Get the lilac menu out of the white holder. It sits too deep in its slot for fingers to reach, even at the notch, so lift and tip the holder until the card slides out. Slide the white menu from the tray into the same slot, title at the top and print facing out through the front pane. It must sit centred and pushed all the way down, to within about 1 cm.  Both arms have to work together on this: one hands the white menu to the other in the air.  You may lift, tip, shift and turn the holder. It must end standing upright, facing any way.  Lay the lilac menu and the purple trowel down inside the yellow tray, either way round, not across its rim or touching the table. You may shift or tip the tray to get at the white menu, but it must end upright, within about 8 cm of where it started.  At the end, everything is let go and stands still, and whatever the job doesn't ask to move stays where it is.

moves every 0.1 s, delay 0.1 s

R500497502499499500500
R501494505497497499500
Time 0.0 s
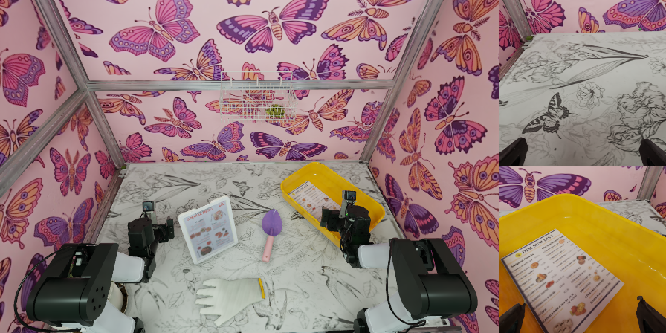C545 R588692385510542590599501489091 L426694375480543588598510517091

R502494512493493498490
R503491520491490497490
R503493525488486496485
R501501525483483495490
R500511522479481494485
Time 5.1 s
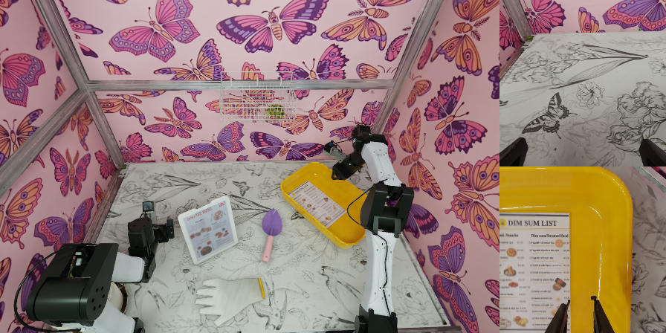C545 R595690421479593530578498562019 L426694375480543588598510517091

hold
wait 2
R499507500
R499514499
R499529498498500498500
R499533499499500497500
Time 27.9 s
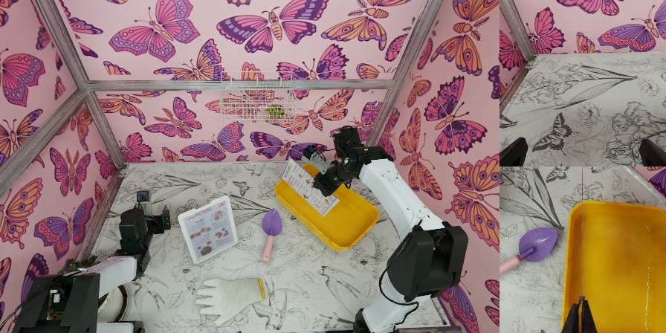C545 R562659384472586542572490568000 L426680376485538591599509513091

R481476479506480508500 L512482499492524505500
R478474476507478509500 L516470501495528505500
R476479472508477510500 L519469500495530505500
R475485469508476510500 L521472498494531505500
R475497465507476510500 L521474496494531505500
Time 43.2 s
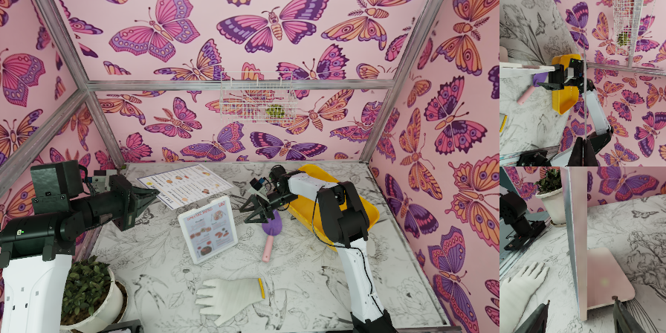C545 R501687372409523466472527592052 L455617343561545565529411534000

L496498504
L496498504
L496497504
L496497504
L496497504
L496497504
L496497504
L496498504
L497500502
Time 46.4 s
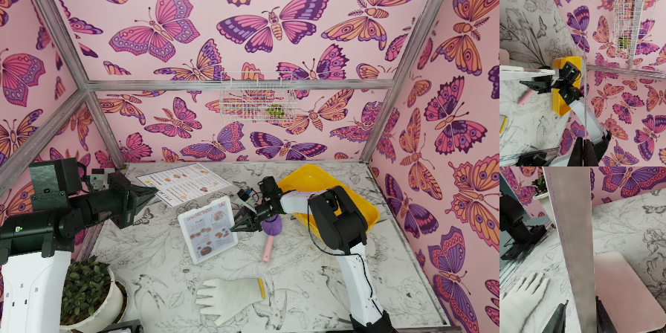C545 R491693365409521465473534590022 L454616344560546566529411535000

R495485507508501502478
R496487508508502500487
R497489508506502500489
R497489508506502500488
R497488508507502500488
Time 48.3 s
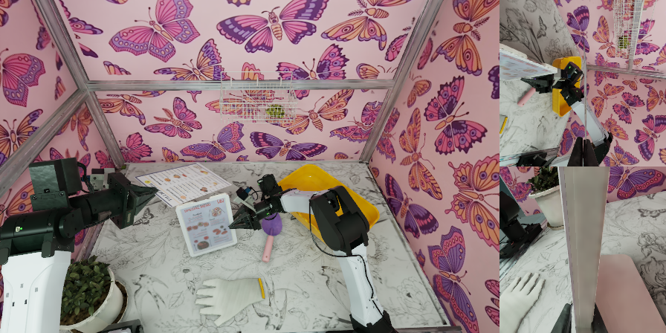C545 R490692366408523467474529592012 L454616344560546566529411535000

R499492501502499503490
R499493501502499503490
R499492500502499503490
R499492500502499503490
R499493500502499503490
R499492500502499503490
R499493500502499503490
R499493500502499503490
R499493500502499503490
R499484500502499503490
R499475500502499503490
R500461502502499503490
R501449503501499504490
R508447514499502505490
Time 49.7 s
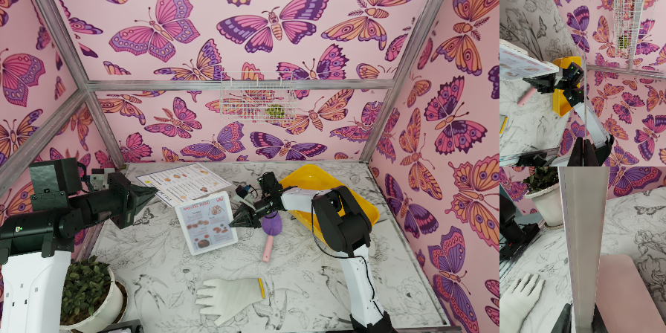C545 R490689367409527469478531592012 L454616344560546566529411535000

R516452523497505505490
R516465520497504505490
R522476526494507504490
R523481528492508504490
R521481529493508504490
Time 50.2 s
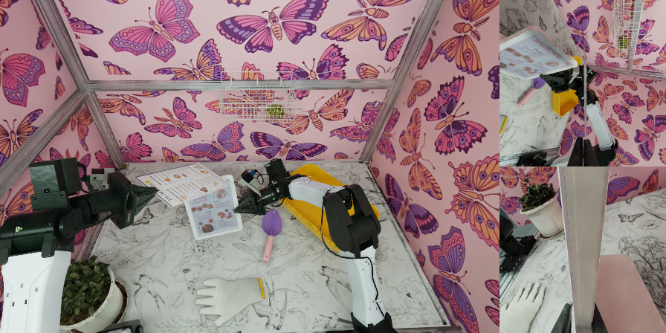C545 R495680375407528476488537592012 L454616344560546566529411535000

R519479527492511506490
R516479524492514508490
R509480511491516511490
R502476502493517513490
R495468498496518515490
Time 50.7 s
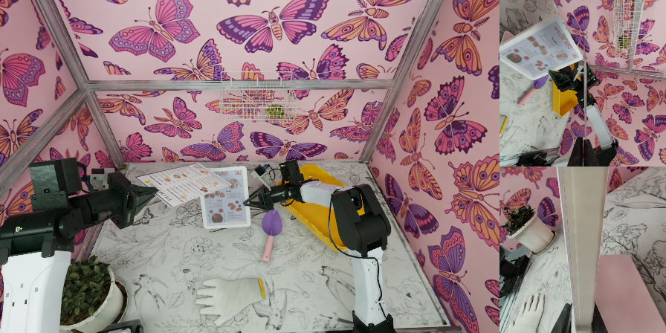C545 R503682381404527492509556582012 L454616344560546566529411535000

R492461498500519516490
R488457495502520517490
R487456493503520517490
R488457493503521517490
R491458495503522517490
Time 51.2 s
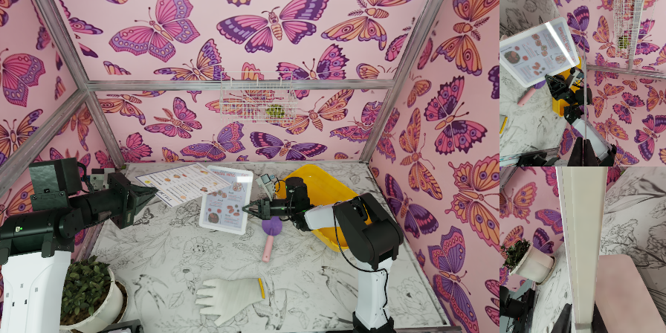C545 R501682376403521514525572565012 L454616344560546566529411535000

R493458496503524516490
R495457497504524516490
R495456497504525517490
R496455497504526517490
R498455498504527518490
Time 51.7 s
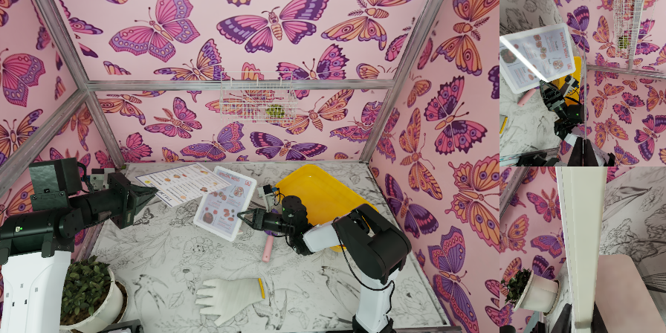C545 R497681369409520537536582545012 L454616344560546566529411535000

R501454498503527518490
R507452503504527521490
R513449506504527523490
R523446511505525527490
R530443514505524529490
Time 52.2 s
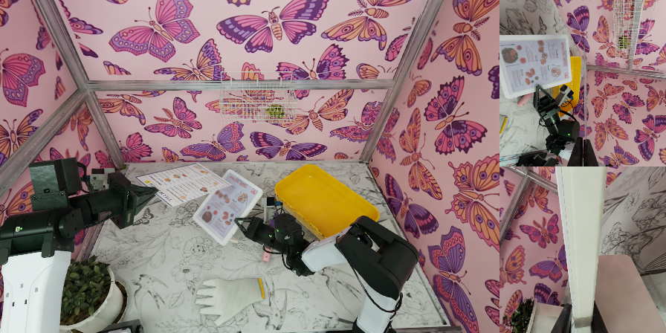C545 R497679364421520558539589523012 L454616344560546566529411535000

R538438518508520533490
R541435520510517534490
R533438516512512530490
R533439516513511529490
R529440511514508527490
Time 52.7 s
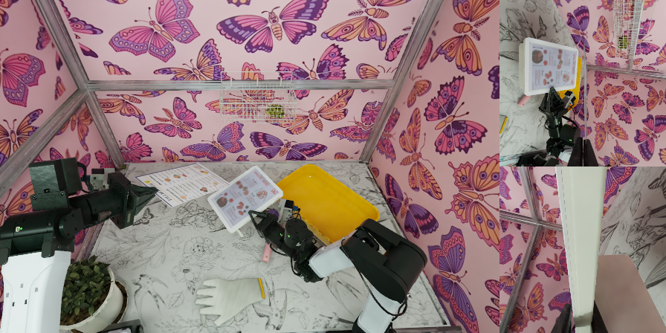C545 R508675369432510573523597508012 L454616344560546566529411535000

R528442508515506526490
R526445507515506523490
R518449503515504519490
R515453501511502522490
R515456501507502524490
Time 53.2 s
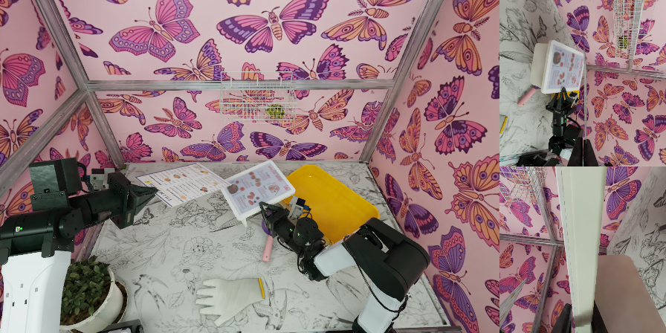C545 R515669374438501578507600505012 L454616344560546566529411535000

R515459501508502522490
R512462500505501523490
R508464498502500525490
R507467498499499528490
R506469498497499529490
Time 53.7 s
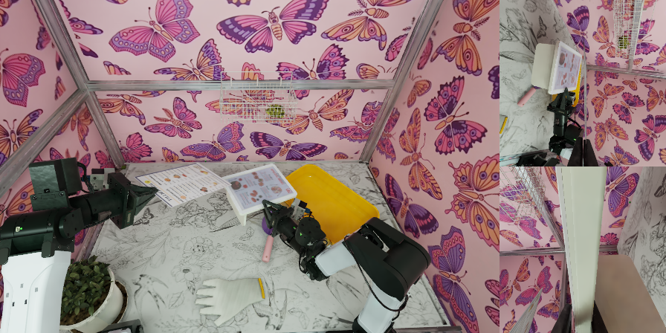C545 R517668375439499579489599492012 L454616344560546566529411535000

R506470499496499528490
R506472499496499527490
R506472499499499523490
R505473499501499519490
R506472499505500515490
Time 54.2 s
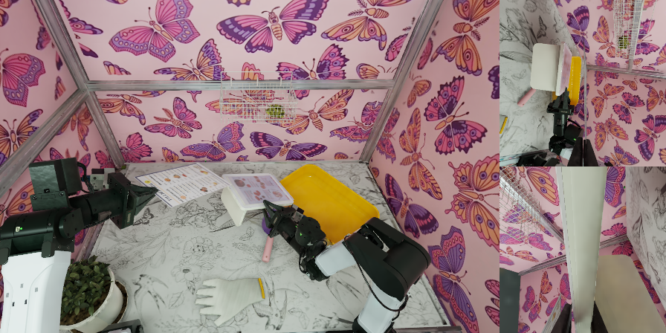C545 R517668375438500579467591474012 L454616344560546566529411535000

R506471500508501511490
R506471500510501509490
R506470500511501507490
R506470500512501507490
R506470500512501507490
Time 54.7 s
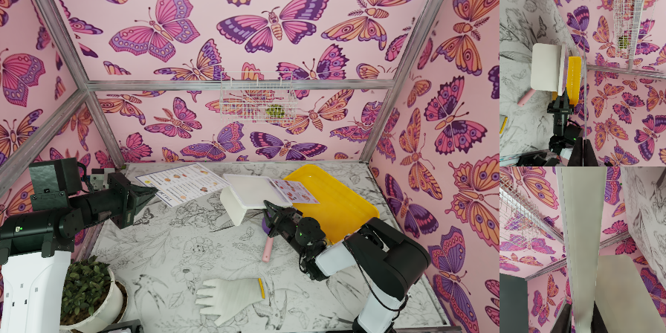C545 R517668375438501579462587470012 L454616344560546566529411535000

R505469499512501507490
R505469499512501506490
R505469499513501506490
R505469499513501506490
R505468499513501507490
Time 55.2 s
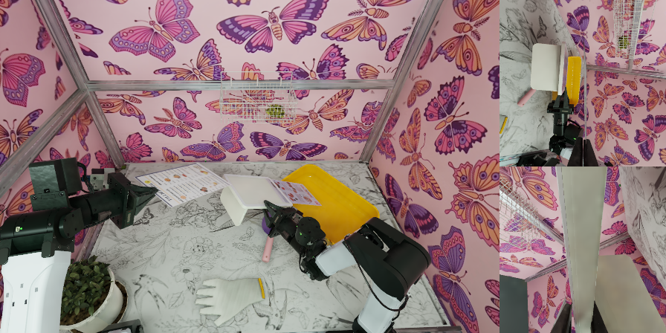C545 R517669375439501579462587469012 L454616344560546566529411535000

R505468499513501506490
R505468499513501506490
R500500500500500500490
hold
R500497500
R501484501506500503490
R501485501506500503490
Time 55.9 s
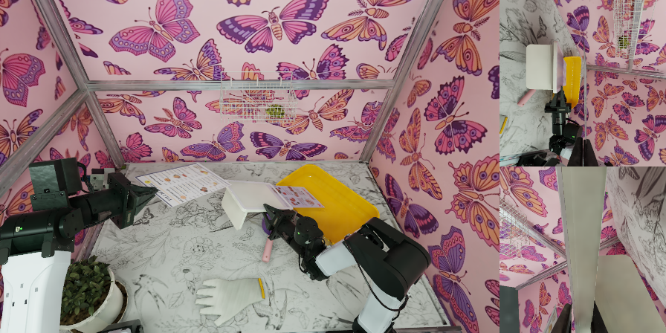C545 R517674375439509579466587464012 L454616344560546566529411535000

R500495500502500501490
R499500500500500500490
hold
R500498501
R500496501
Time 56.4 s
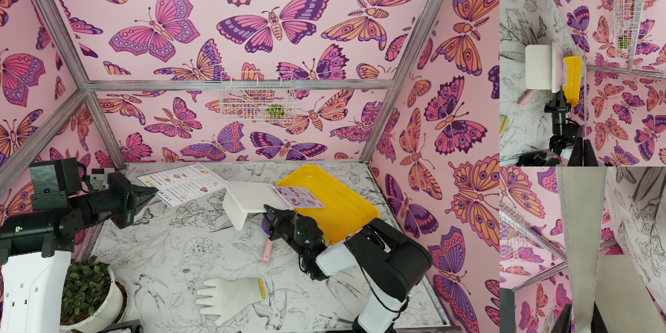C545 R518675375439511579468587463012 L454616344560546566529411535000

R500496501501500503490
R500496501501500503490
R500496501501500503490
R500496501501500503490
R500496501501500503490
R499496501501500503490
R499496500501500503490
R499496500501500503490
R499496501501500503490
R500496501501500503490
R500496501501500503490
R503489502501500503490
R506483503501500503490
R512478501501498503490
R518474500502497503490
R527477495504495504490
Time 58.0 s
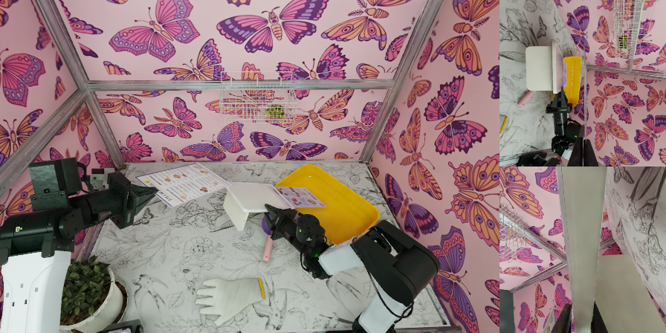C545 R519673375438513577468586461012 L454616344560546566529411535000

R532484489505492503490
R533489483507489502490
R531489481507486502490
R529489479508485503490
R529490479508485503490
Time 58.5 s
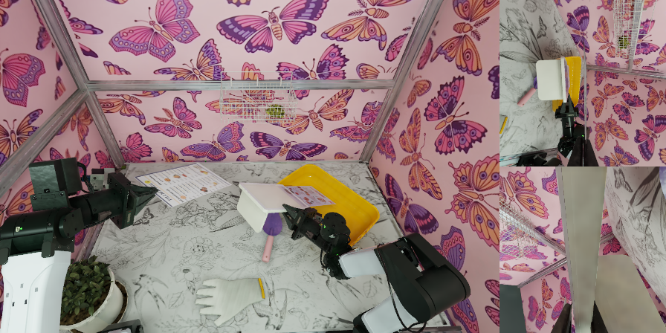C545 R534671372432511573469585457012 L454616344560546566529411535000

R528492477508484502490
R527492476507484501490
R516492480507487501490
R512493481506488500490
R510495482507488500490
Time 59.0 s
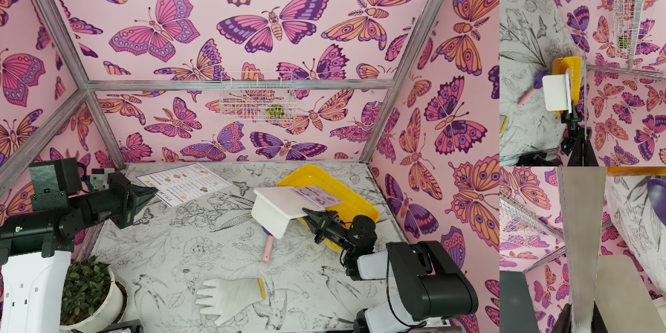C545 R548671368424507565470584456012 L454616344560546566529411535000

R512496482507489499490
R508497486507491499490
R503501489506493499490
R500504491506494498490
R501506492506496498490
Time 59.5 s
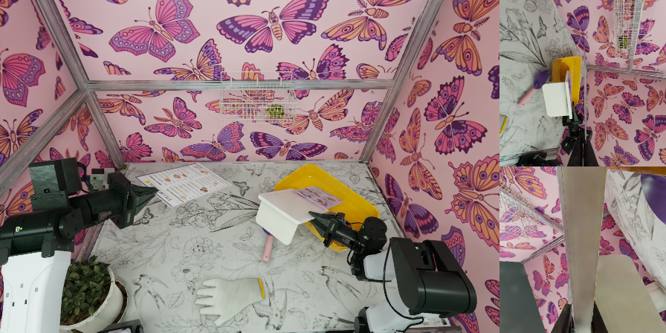C545 R552671364419505558472584454012 L454616344560546566529411535000

R501505493505497498490
R500506494505498498490
R500508495504498498490
R500510496504499498490
R500509496503499498490
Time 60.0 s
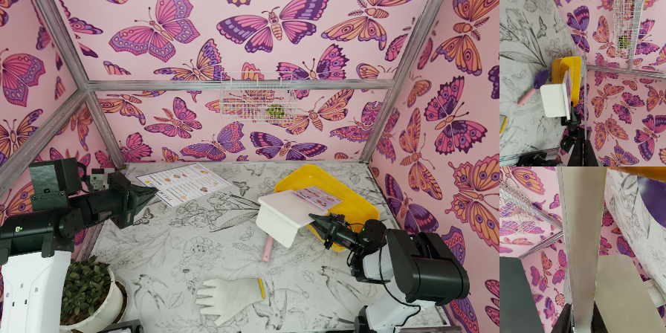C545 R553673363417504556474586456012 L454616344560546566529411535000

R500507496
R500505496
R501505496
R501505496
R500505496
R500505496
R500505496
R500505496
R500505496
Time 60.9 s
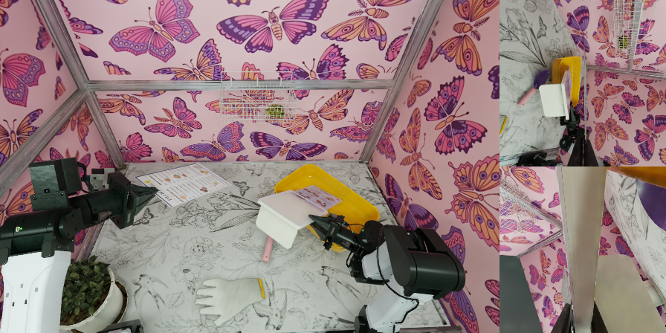C545 R553674363417503556474586457012 L454616344560546566529411535000

R501504497
R501503499
R501501500
hold
hold
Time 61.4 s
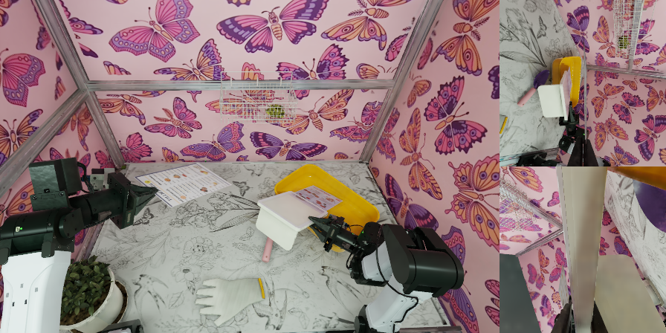C545 R552675362417503555475587457012 L454616344560546566529411535000

R503501502
R506502504
R508502506
R509502509
R507501509
R505500508
R500498503
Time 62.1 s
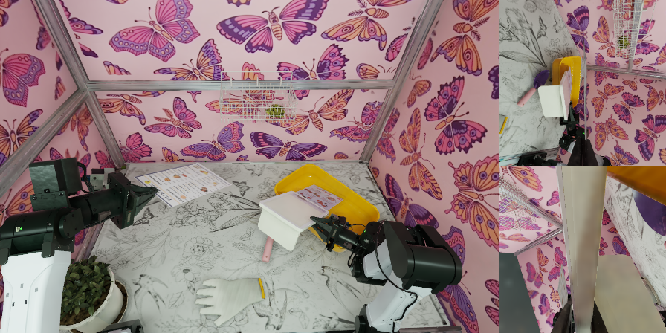C545 R554675363416504554476587458012 L454616344560546566529411535000

R496496500
R493494497
R491492495
R489492493
R488492494
R489492494
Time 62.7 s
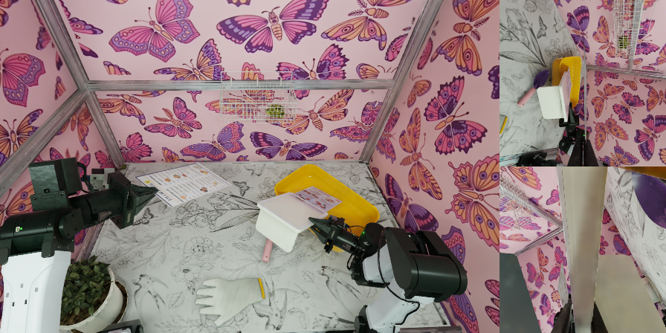C545 R552674360416504554476587456012 L454616344560546566529411535000

R489491494
R489491494
R489490495
R490490495502502500490
R490489495503502500490
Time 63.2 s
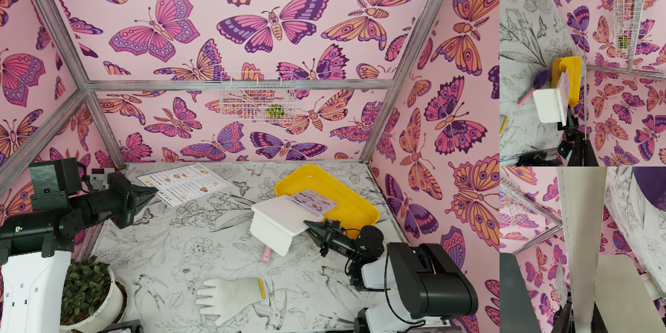C545 R547672357416505554476586455012 L454616344560546566529411535000

R490489495503503500490
R490488495503502499490
R493489498504502499490
R495489499504503499490
R495490500504503499490
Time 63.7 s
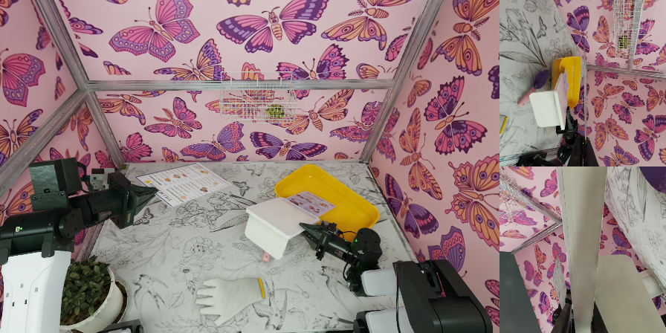C545 R543670353416505554476585454012 L454616344560546566529411535000

R494489498504502499490
R496489499505502500490
R496489499505502500490
R495489499505502500490
R494487498505502500490
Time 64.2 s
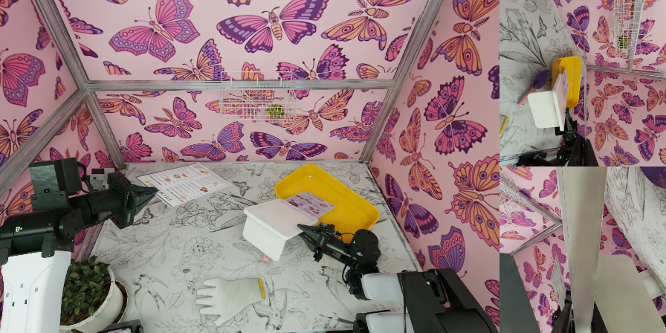C545 R541670352416506554476585453012 L454616344560546566529411535000

R495487499505502500490
R497488500505502500490
R499489502506502500490
R500489502506502500490
R500489502506501500490
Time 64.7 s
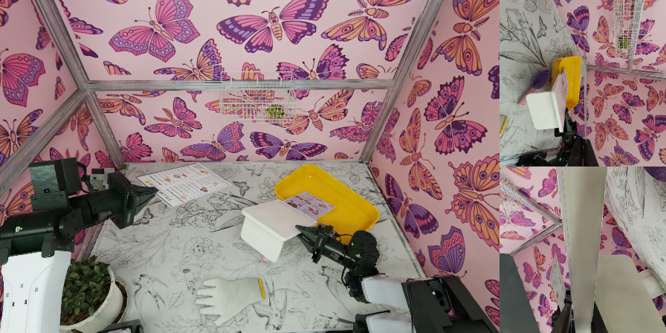C545 R540670351416506554475585453012 L454616344560546566529411535000

R500489502506501500490
R500489502506501500490
R500489502506501500490
R500489502506501500490
R500489502506501500490
R500489502506501500490
R499491502505501500490
R499492501505500499490
R499493501504500499490
